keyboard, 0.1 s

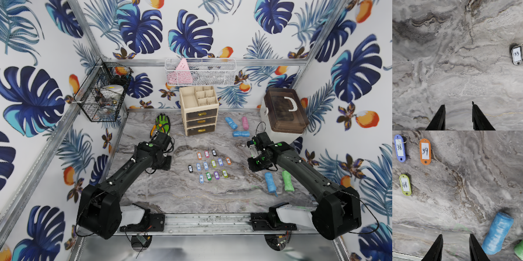R 294 767 365, -6 98 19, 96 0 27, 33. L -164 767 371, 0 97 22, 99 2 -10, 34. Camera 892, 0 79 62, 100 0 0

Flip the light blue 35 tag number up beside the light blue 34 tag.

L> a2 r1 x1
